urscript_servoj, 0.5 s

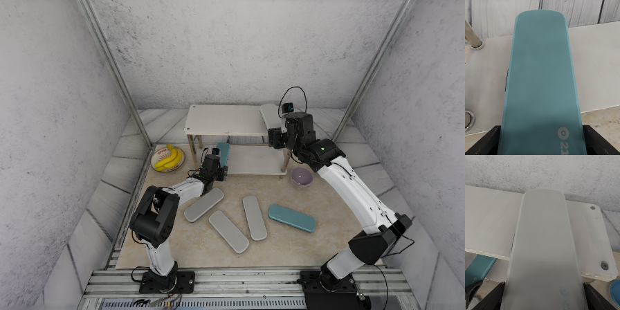R joints 30 93 106 -42 20 8, 428 -121 405, 89 12 -44, 15 -99 4, 75. L joints -24 104 62 4 -10 -8, 465 133 128, 79 -16 -60, -20 -98 0, 75. Camera -126 64 900, 66 -1 -75, 0 -100 1
servoj([0.5282, 1.6163, 1.8583, -0.7315, 0.3500, 0.1373]) # right
rq_move(52) # right
servoj([-0.4182, 1.8105, 1.0849, 0.0683, -0.1764, -0.1309]) # left
rq_move(52) # left

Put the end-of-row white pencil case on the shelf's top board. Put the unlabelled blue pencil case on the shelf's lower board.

servoj([0.5551, 1.9509, 2.2497, -0.7737, 0.4427, 0.1998]) # right
rq_move(165) # right
servoj([-0.4057, 2.0215, 1.3306, -0.0048, -0.2323, -0.1885]) # left
rq_move(163) # left
